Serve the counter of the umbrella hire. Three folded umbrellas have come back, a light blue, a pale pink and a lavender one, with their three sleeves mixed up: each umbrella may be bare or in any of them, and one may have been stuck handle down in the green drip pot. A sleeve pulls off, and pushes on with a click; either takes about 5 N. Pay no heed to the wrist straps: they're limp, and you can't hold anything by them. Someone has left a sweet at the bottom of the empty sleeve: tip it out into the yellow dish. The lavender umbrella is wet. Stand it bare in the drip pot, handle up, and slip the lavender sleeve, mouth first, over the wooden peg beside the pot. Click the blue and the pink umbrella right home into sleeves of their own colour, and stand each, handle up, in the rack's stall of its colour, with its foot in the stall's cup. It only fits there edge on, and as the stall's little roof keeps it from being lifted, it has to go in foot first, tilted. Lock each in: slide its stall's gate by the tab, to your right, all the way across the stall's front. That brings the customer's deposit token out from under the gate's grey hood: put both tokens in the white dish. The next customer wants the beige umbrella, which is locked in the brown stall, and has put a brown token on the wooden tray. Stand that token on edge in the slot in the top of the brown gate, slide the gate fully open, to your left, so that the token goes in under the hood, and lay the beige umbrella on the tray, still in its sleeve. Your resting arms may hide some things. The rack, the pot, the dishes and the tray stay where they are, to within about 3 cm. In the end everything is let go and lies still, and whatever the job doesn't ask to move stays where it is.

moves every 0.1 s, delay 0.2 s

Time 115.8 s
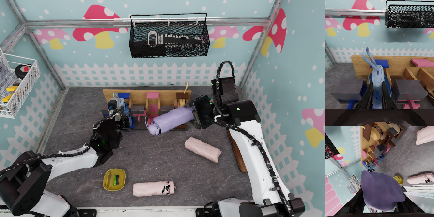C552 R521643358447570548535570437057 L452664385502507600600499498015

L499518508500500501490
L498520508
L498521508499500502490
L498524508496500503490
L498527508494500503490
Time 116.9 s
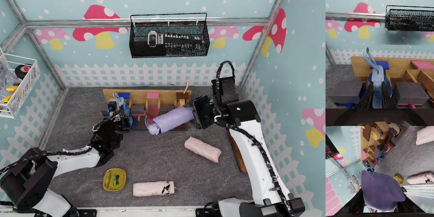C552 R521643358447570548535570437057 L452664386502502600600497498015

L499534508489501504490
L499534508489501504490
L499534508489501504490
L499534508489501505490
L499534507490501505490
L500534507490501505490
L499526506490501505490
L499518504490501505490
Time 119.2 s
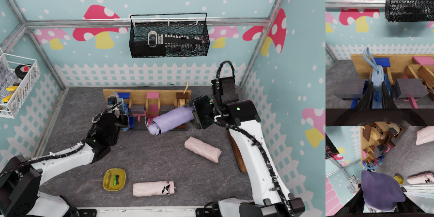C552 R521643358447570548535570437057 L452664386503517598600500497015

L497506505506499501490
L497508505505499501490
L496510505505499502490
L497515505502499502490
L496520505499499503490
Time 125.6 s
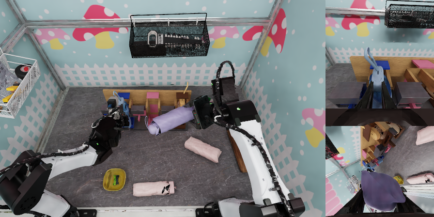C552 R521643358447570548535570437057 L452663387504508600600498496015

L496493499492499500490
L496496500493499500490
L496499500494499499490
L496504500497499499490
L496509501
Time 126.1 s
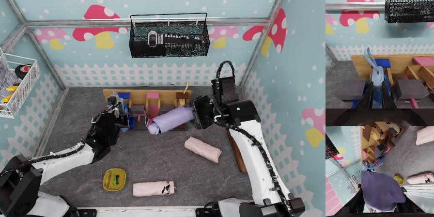C552 R521643358447570548535570437057 L451663386503517599600501496015

L496509502501499499490
L496509502503499499490
L497509503504499499490
L497508504505499500490
L497507505505499501490
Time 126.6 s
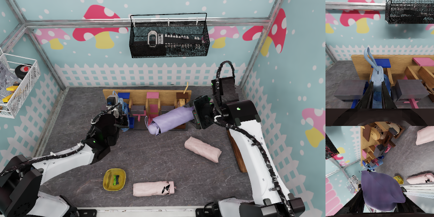C552 R521643358447570548535570437057 L451663386504515599600499496015

L496507505506499501490
L496511505503499502490
L496516505501498502490
L496521505499498503490
L496525505497498503490
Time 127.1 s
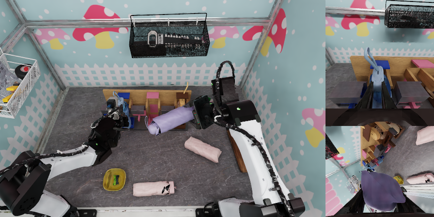C552 R521643358447570548535570437057 L452664387505507600600497495015

L495528504495498504490
L495528503494498505490
L495531502492498505490
L496534503492498505490
L496537503491498505490
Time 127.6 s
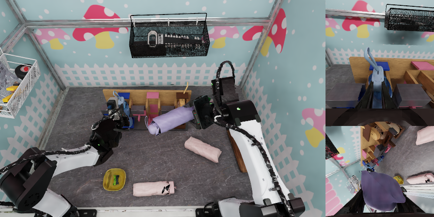C552 R521643358447570548535570437057 L452664387505503600600495496015

L496540503490499505490
L496541503490499506490
L496541503489499506490
L496541503489499506490
L496541503488499506490
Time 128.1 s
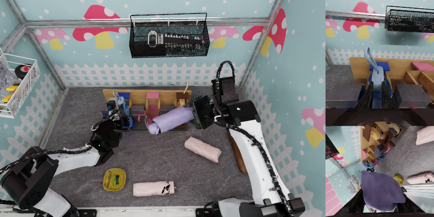C552 R521643358447570548535570437057 L452664387504501600600495496015

L496541503488499506490
L497541503488499506490
L497541503488499506490
L497541503488499506490
L497541503488499506490
L496530500489499506490
L496518497490499506490
L496508495490499506490
L496497492491499506490
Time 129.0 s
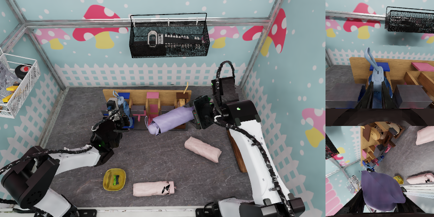C552 R521643358447570548535570437057 L452664388504501600600494496015

L496487490494499506490
L497477490498498504490
L498475489502498502490
L499476489504498501490
L500478489505499500490
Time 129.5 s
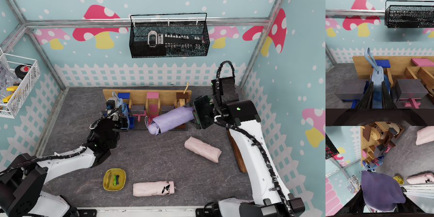C552 R521643358447570548535570437057 L451662384504508600600500496015

L500482490505499499490
L500486489505500499490
L499488488505500499490
L499488488505500499490
L499487491505500499490
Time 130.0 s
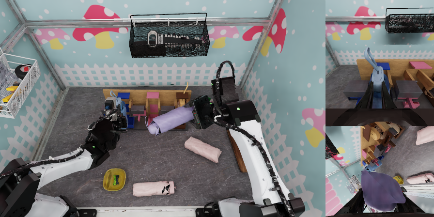C552 R521643358447570548535570437057 L450658382502505600600501498015

L499488494504500499490
L500489495504500499490
L500489496503500499490
L500489496503500499490
L500489496503500499490
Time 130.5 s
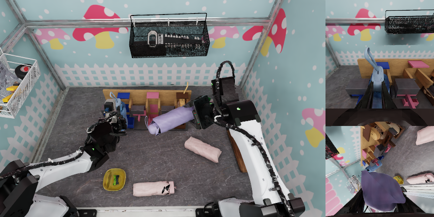C552 R521643358447570548535570437057 L450658380502503600600501498015

L500489496503500499490
L500489496503500499490
L500489496503500499490
L500489496503500499490
L499490497503500499490
L500493498
L500497499
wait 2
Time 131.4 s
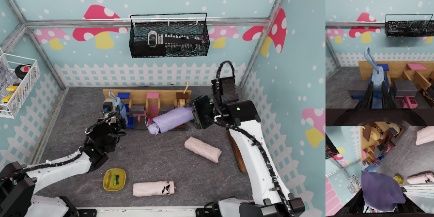C552 R521643358447570548535570437057 L450655379502501600600500498015

hold
L503503490502501500490
L505506481504500500490
L505518479505500500490
L506526483505500499490
L505533492504500498490
L507536498
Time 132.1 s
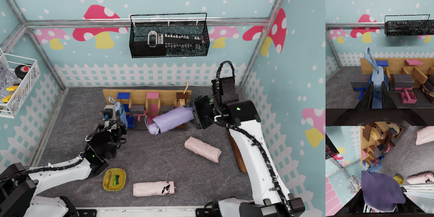C552 R521643358447570548535570437057 L451658373501497600600502499015

L507530501501502498490
L507521500501503499490
L507516500500503499490
L507518500498503501490
L507522500496504503490
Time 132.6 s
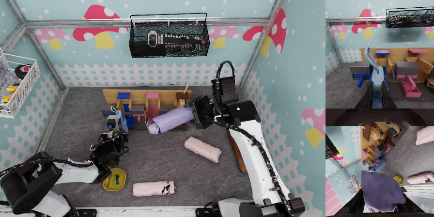C552 R521643358447570548535570437057 L450670372499496600600502502015

L508523500495504504490
L508520500496504503490
L508519500496504503490
L508520500495504503490
L508522500495504503490
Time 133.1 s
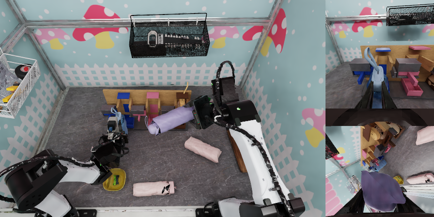C552 R521643358447570548535570437057 L450673372498497600600503502015

L508523500494504504490
L508523500494504504490
L508523500494504504490
L508523500494504504490
L508523500494504504490
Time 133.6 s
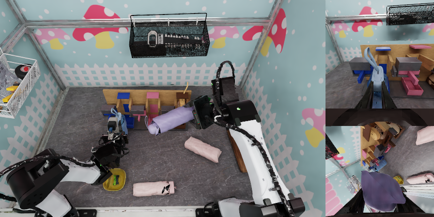C552 R521643358447570548535570437057 L450673372498497600600503502015

L508522500494504504490
L508522500494504504490
L507522500494503504490
L507522500494503505490
L507522500494503505490
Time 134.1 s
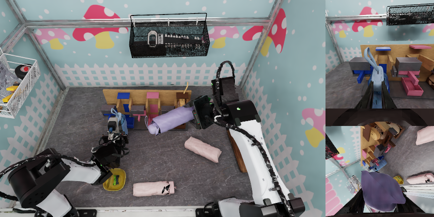C552 R521643358447570548535570437057 L450674372498496600600503502015

L506522500493504505490
L506522500493504505490
L506522500493503505490
L506522500493503505490
L506522500493503505490
L506522500493503505490
L506522500493503505490
L506522500493503505490
L506521500493503505490
L506521500493503505490
L505521498489503504490
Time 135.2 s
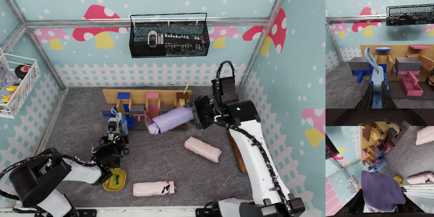C552 R521643358447570548535570437057 L450674372498496600600503502015

L505522497484503504490
L505521496479503503490
L504523494477503504490
L503525493475503504490
L502525492474502505490
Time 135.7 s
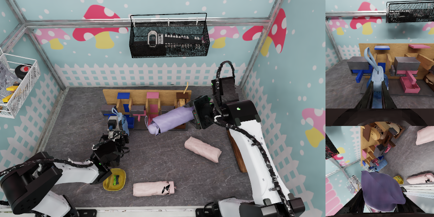C552 R521643358447570548535570437057 L451673372499503600600501501015

L500526491472502506490
L498528489471502506490
L497529488471502506490
L495530486470501507490
L493530485470501507490
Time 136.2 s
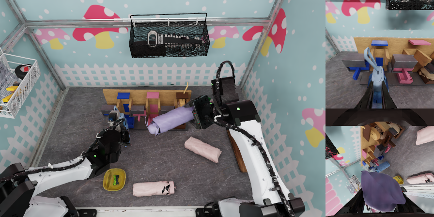C552 R521643358447570548535570437057 L453673372501524597600499499015

L492530483469502507490
L490530483472501506490
L490528483475501506490
L491519486483501505490
L492511489489501504490
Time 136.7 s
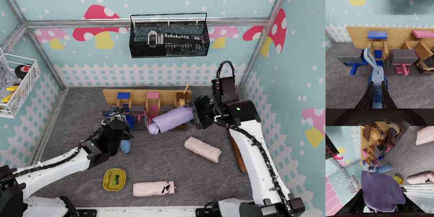C552 R521643358447570548535570437057 L454674371502546589600499498015

L493498494496500503490
L494485498501499502490
L494471496507499501490
L495456494513499500490
L494441492519498499490
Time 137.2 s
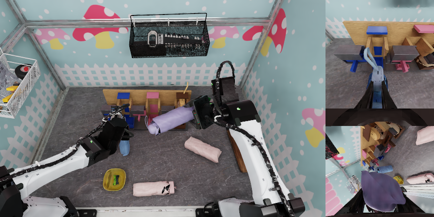C552 R521643358447570548535570437057 L454675370503551586600500497015

L494429491525497498490
L492440496522496497490
L490455501517495497490
L490468504512494497490
L491474504509495497490
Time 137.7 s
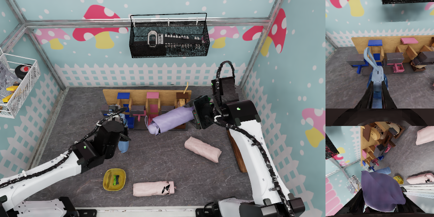C552 R521643358447570548535570437057 L455663366505540592600502494015

L492474503509495497490
L493474503509496496490
L493474503509496496490
L494474503508496496490
L494474503508496496490
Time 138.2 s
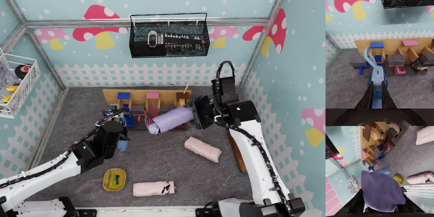C552 R521643358447570548535570437057 L454662366504538592600503495015

L493474503508496495490
L493474503508496495490
L493474503508496495490
L494474503508496495490
L494474503508496496490
L494475503508496496490
L495475503508497495490
L495476502508497495490
L495476502507497495490
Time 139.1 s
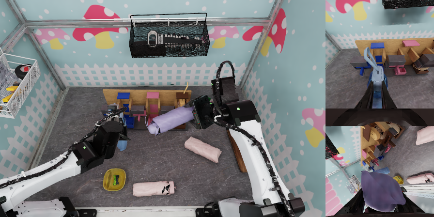C552 R521643358447570548535570437057 L454662366503538593600504496015

L495477502507497496490
L495478502507497496490
L495478502507497496490
L495478502507497496490
L495478502507498496490
L495478502507498496490
L496480501506498496490
L497484501505498497490
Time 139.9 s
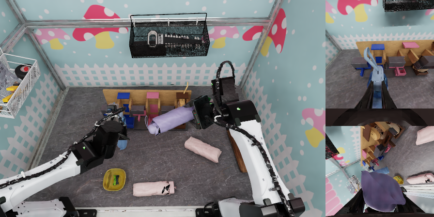C552 R521643358447570548535570437057 L454660366503536593600503496015

L497486501504498498490
L497487502504498498490
L497487502504498497490
L498487502504498497490
L498485504510498497490
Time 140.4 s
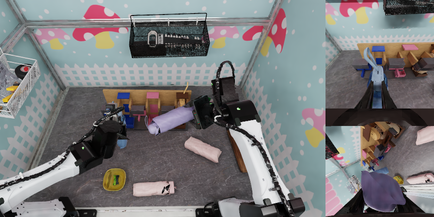C552 R521643358447570548535570437057 L453659366502535594600502497015

L498484507517498497490
L497483509521499497490
L498479510524499497490
L500472511526499495490
L500469512527499495490
L499473513526498495490
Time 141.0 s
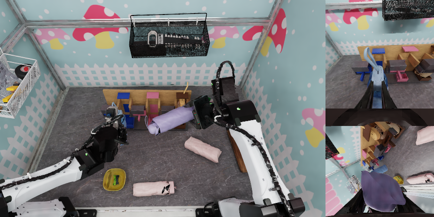C552 R521643358447570548535570437057 L453660367503521598600504496015

L499474512525499495490
L499477512524499495490
L498480511523500495490
L499481508520501495490
L500482506517502495490
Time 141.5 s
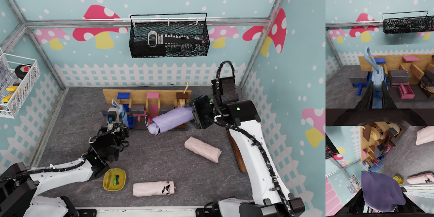C552 R521643358447570548535570437057 L453659372501498600600505499015

L501481504515503495490
L502484504514504495490
L502490505512504497490
L503494505511504498490
L503493503510504499490
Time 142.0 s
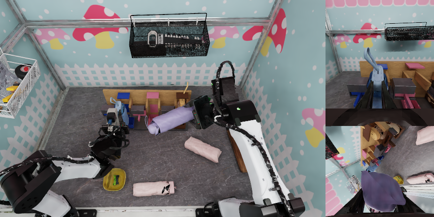C552 R521643358447570548535570437057 L452658376499484599600502502015

L504491501508504499490
L502489499507503499490
L502489499506503499490
L502491500505503499490
L502492500504503500490
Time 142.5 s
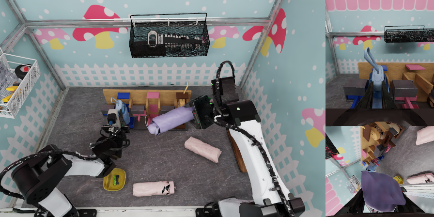C552 R521643358447570548535570437057 L453659377499479598600501501015

L501493500504503500490
L502493500504503500490
L502493500504503500490
L501493500504502500490
L501494500504502500490
L501494500504502500490
L501493500504502500490
L501494500504502500490
L501494500503502500490
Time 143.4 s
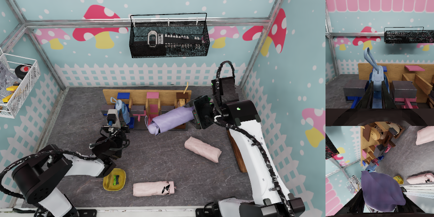C552 R521643358447570548535570437057 L453658377500478598600500500015

L501494500503502500490
L501494500503502500490
L501494500503502500490
L501494500503502500490
L501494500503502500490
L501495500503502500490
L501496500
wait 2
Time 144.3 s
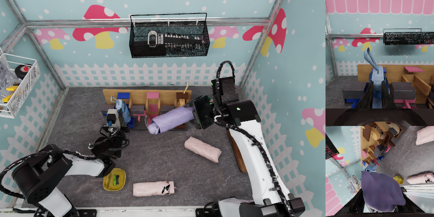C552 R521643358447570548535570437057 L453657377501476597600500499015

hold
hold
hold
hold
L501507508
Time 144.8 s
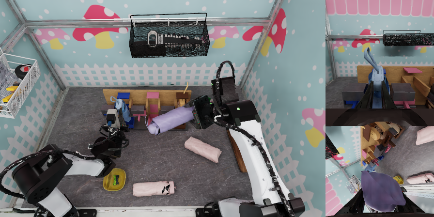C552 R521643358447570548535570437057 L453656376502475597600500498015

L501513515498500500490
L501517519
L500514520
L499510516
L499510515501500497490
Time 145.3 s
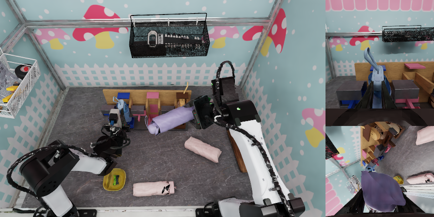C552 R521643358447570548535570437057 L454661380503477597600503497015

L499513515499500498490
L500517515497500499490
L500519512493501499490
L500521510490501499490
L500523510488501500490
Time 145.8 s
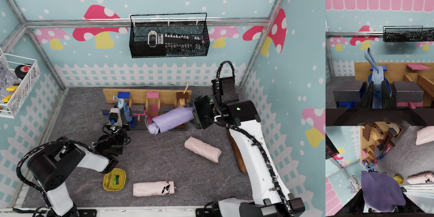C552 R521643358447570548535570437057 L453662382502475597600500498015

L502525510486501502490
L502521509489500502490
L501510506495499500490
L500509505497499500490
L501508505499499500490
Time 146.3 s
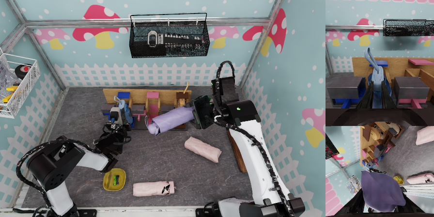C552 R521643358447570548535570437057 L453667384503481598600500497015

L501508506
L501508507501499500490
L501511507
L501514508
L501514508497500501490
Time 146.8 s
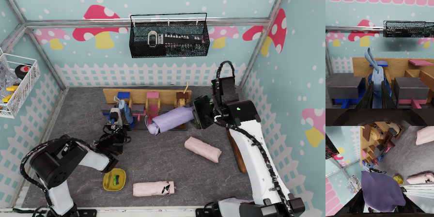C552 R521643358447570548535570437057 L453667384503479598600499497015

L501516508496500501490
L501519508496500501490
L501522508495500501490
L501525508495500501490
L502526508494500501490
L502526508494500501490
L502526508494500502490
L502526507494500502490
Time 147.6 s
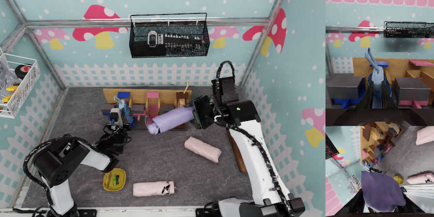C552 R521643358447570548535570437057 L453667385502478597600499498015

L502526507494501502490
L502525507494501502490
L502526507494501502490
L502526507494501502490
L502526507494501502490
L502514503496504503490
L501500497498506503490
L500489492501509502490
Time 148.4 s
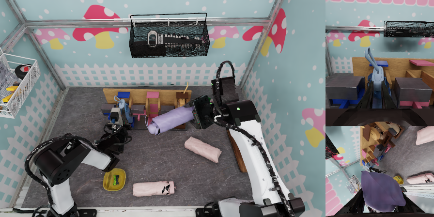C552 R521643358447570548535570437057 L453668386502479598600499497015

L499484492502510502490
L501487494502513503490
L502491496502515503490
L504494498502516503490
L504494498502516502490
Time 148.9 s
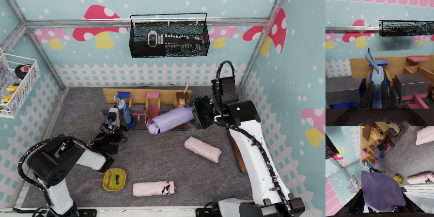C552 R521643358447570548535570437057 L452668385514479597599505487015

L504498500499512500490
L503500501496508499490
L504503501492504498490
L504505502488503498490
L504506502491502498490
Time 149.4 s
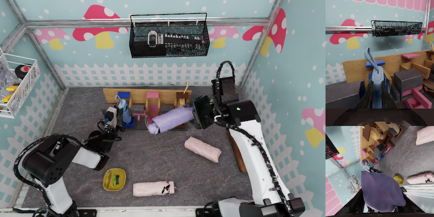C552 R521643358447570548535570437057 L452668386528479594596509473015

L503507503494501498490
L503507504498501498490
L504507505500501498490
L503509505
L503511505
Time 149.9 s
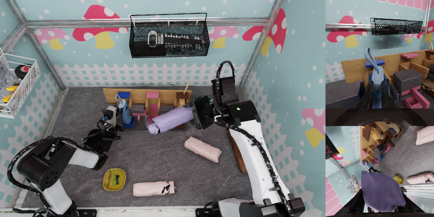C552 R521643358447570548535570437057 L452668386529482594596507472015

L501509504
L502511504497500498490
L503513504496500499490
L503514505495500499490
L503514505495500499490
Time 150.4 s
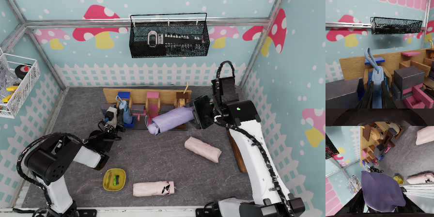C552 R521643358447570548535570437057 L452671387530480594596507471015

L503514505494500499490
L503514505494500499490
L503514505494500499490
L503514505494500500490
L503514505494500500490
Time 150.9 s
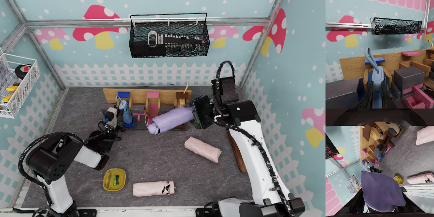C552 R521643358447570548535570437057 L452671387529480593596507471015

L503514505494500500490
L503514505494500499490
L503514505494500500490
L503514504494500500490
L503514504494500500490
L503514504494500500490
L503514504494500500490
L503514504494500500490
L503514503494500500490
L503514503494501500490
L502513503494501500490
L502514502494501501490
L503514502494501501490
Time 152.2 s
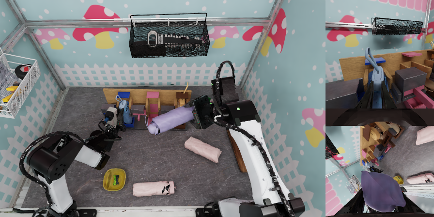C552 R521643358447570548535570437057 L452670388529479594596506472015

L503514502494501501490
L503514501494501501490
L503514501494501501490
L503514501494501501490
L502514501494501501490
L502514501494501501490
L502514501494501501490
L502514504490500500490
L502513507485500499490
L502513510481498500490
L501514511478497501490
L501514511478496504490
L500514510478495505490
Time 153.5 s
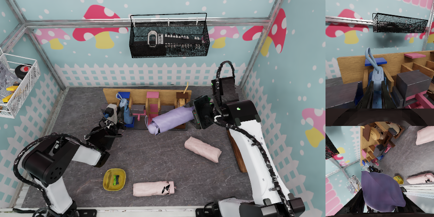C552 R521643358447570548535570437057 L453670390527486595596501473015

L500514510478494505490
L500514507478494505490
L499514503478493505490
L499514500478492505490
L498514499478492504490
